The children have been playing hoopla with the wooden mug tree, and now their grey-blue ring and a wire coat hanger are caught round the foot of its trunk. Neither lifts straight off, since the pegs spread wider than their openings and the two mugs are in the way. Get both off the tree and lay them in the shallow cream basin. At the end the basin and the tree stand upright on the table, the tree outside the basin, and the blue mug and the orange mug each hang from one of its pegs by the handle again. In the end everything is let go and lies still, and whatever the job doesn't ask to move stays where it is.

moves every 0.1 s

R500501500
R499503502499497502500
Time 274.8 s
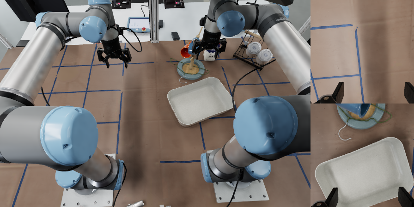C559 R560656407503600497600497500088 L450658396502599488600498494089

R497507504499494505500
R496511507499490509500
R494515510499486513500
R493519514499483517500
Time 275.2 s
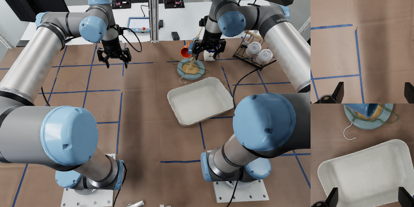C559 R559658408497600496600503507088 L450658396502599488600498494089

R492521518501480521500
R491521521503477524500
R491521524505475526500
R492519528509474528500
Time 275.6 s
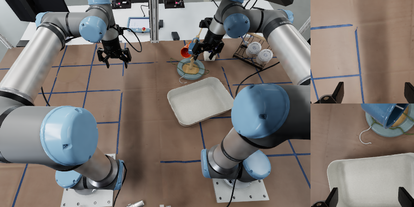C559 R557663413479598494594522525088 L450658396502599488600498494089

R494517531512473529500
R496514533516473529500
R499510535519474529500
R502506537522476528500
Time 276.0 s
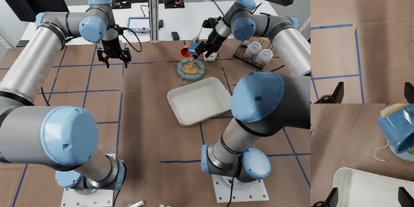C559 R556667420457590497578539548088 L450658396502599488600498494089

R506503538524478527500
R509500537526480525500
R511498536527483523500
R513496534527486520500
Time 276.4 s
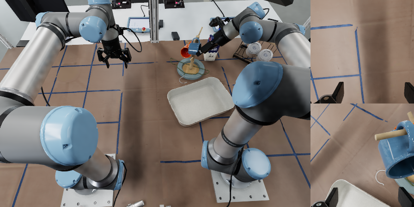C559 R557667429438578505559542569088 L450658396502599488600498494089

R514494531525488517500
R514494527523491514500
R513494521519493511500
R510496516514496508500
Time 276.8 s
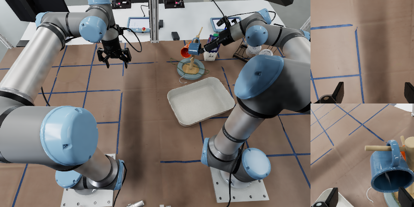C559 R560666436428568513548535581088 L450658396502599488600498494089

R507497510509497505500
R504498506505499503500
R502499503503499501500
R501500502
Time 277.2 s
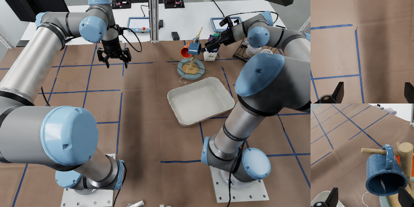C559 R561665438425564516545532583088 L450658396502599488600498494089

hold
hold
hold
hold
hold
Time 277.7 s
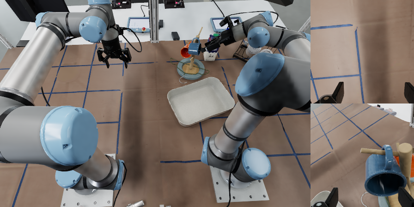C559 R561666438425564516545531584088 L450658396502599488600498494089

R497503500500500500460
R494506501500500500460
R491508502500500500460
R490508502
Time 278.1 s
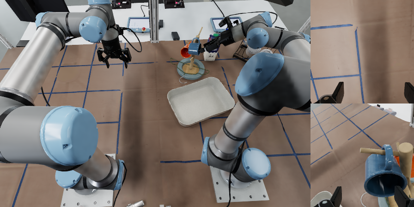C559 R560667438425564516545531584072 L450658396502599488600498494089

R489508502500500500460
R490508502500500500474
R490507501500500500489
R490507501500500500490
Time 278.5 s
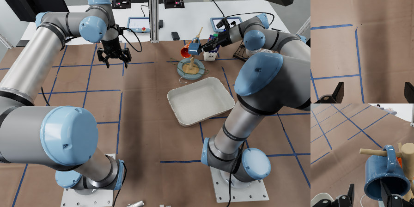C559 R558668439425564517545531584041 L450658396502599488600498494089

R491507501500500500494
R492506501
R492506501
R493505501
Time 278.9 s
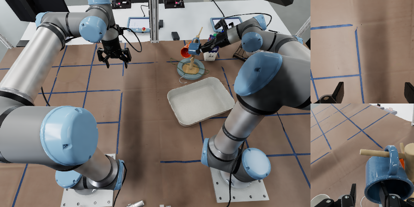C559 R556670439425564517545531584038 L450658396502599488600498494089

R493505501
R494504501
R494504501
R495503501
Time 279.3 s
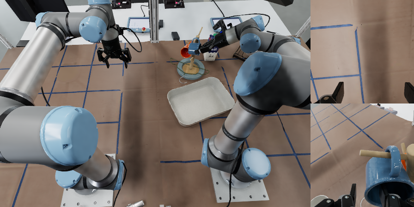C559 R555671439425564517545531584038 L450658396502599488600498494089

R495503500
R496503500
R496503500
R496503500
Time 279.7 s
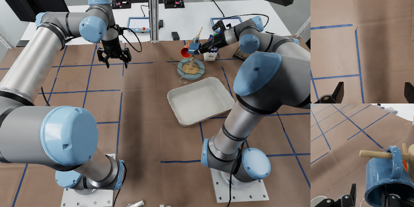C559 R554672440425564517545531584038 L450658396502599488600498494089

R496503500
R496502500
R496502501
R496502500
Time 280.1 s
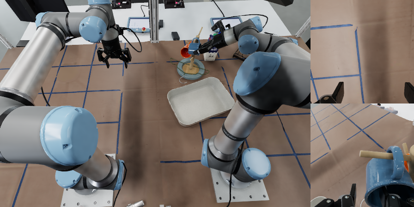C559 R554672440425564517545531584038 L450658396502599488600498494089

R497501500
R498501500
R499500500500500500462
R499500500500500500462
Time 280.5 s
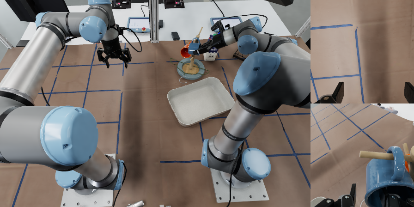C559 R553673440425564517545531584038 L450658396502599488600498494089

R499500499500500500462
R500499499
R500499499500500500471
R500499500500500500486
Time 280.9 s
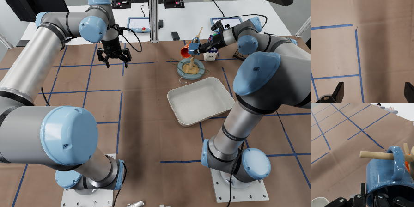C559 R553673440425564517545531584011 L450658396502599488600498494089

R501499500500500500489
R501499500500500500489
R498493497498500501489
R496487494496500503490
R493483489494500504490
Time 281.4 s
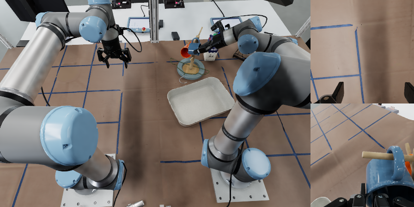C559 R553672439425564515545533583011 L450658396502599488600498494089

R491480484494499504490
R490482482495499503490
R489484481497499502490
R489485481
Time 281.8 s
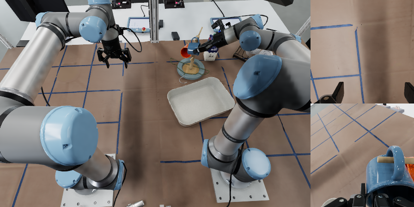C559 R551667435423563512543538582011 L450658396502599488600498494089

R488487481
R489488481
R489488481
R489489481
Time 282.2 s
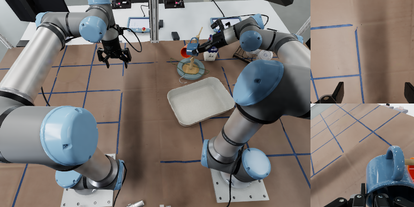C559 R548664430423562512543538582011 L450658396502599488600498494089

R491491485
R491485484
R490478483
R489470477
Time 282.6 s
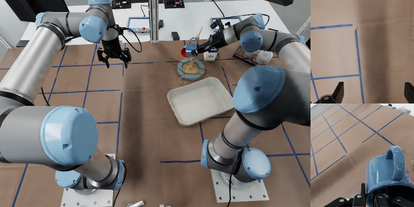C559 R546661426423562512543538582011 L450658396502599488600498494089

R487464472
R489471477
R492480483
R495489490
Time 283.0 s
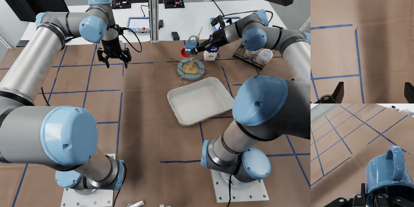C559 R544654420423562512543538582011 L450658396502599488600498494089

R497494495
R499497498
hold
hold
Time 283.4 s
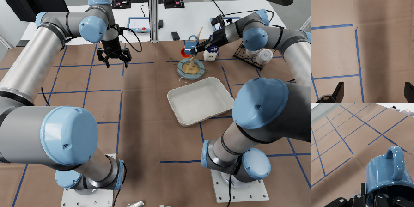C559 R543653419423562512543538582011 L450658396502599488600498494089

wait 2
R501501501499501500490
R505504502497503500490
R510509504494506500490
R517514507490509499490
R526522509485513499490
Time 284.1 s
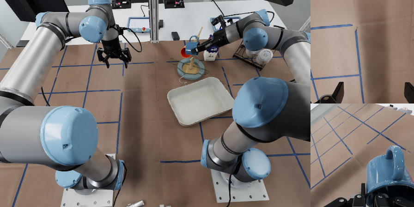C559 R545654420423563512546541578011 L450658396502599488600498494089

R533527511481516498490
R541533512477520498490
R548537513473524498490
R554541514470527498490
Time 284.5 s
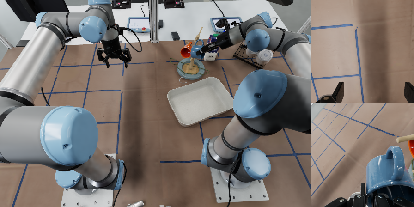C559 R554661423426566512558553561011 L450658396502599488600498494089

R560545513467531498490
R565549512465533497490
R569552510463536497490
R572554508462538497490
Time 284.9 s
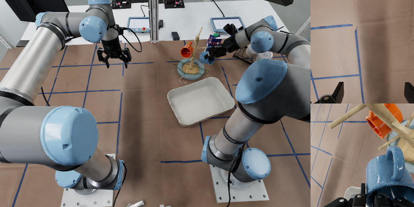C559 R569672426431572512572565526011 L450658396502599488600498494089

R575555505461540497490
R577556502461542497490
R579557498461543497490
R579557495461544497490
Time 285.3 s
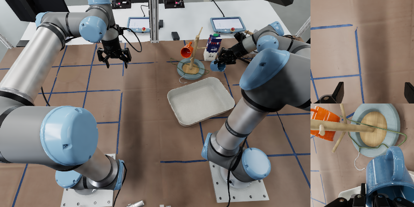C559 R586686427437577510575563479011 L450658396502599488600498494089

R579557492461544497490
R577556489462544497490
R575554486463544497490
R572552483465543497490
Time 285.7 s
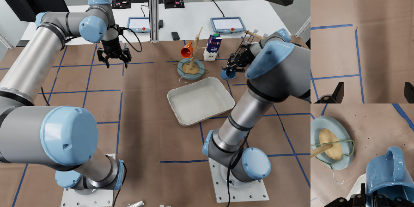C559 R605699425443582506560547436011 L450658396502599488600498494089

R568550481466541497490
R564547480469539497490
R559544480471537497490
R554540480473534497490
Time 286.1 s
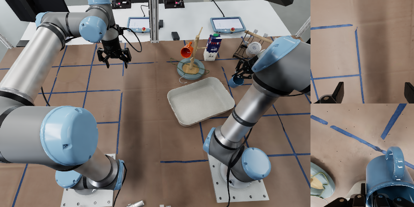C559 R620710421446584503535525410011 L450658396502599488600498494089

R548536480476531497490
R542531482479527497490
R535527484483523497490
R528521487486518498490
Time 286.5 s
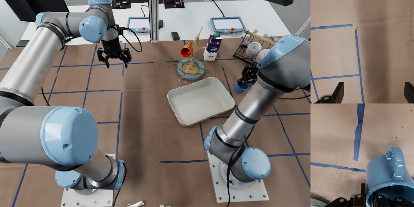C559 R631718417449586500513507401011 L450658396502599488600498494089

R521516490490513499490
R514510493494508499490
R508506496496505499490
R505504498498502500490
